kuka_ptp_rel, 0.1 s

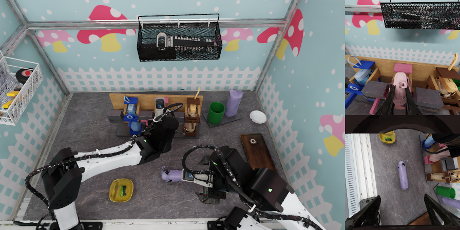R joints 45 41 60 -71 -5 -41, 122 -162 232, 36 49 -79, 93 -14 34, 91. L joints -56 107 79 8 -59 -19, 397 -26 245, 98 7 -18, 8 -100 3, 18. Camera -116 -70 882, 61 0 -79, -1 -100 0

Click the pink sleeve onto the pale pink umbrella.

R: GRIP(91.2)
L: PTP_REL {A1 0.24, A2 0.13, A3 0.53, A4 -2.28, A5 0.70, A6 -1.21}
L: GRIP(0.0)
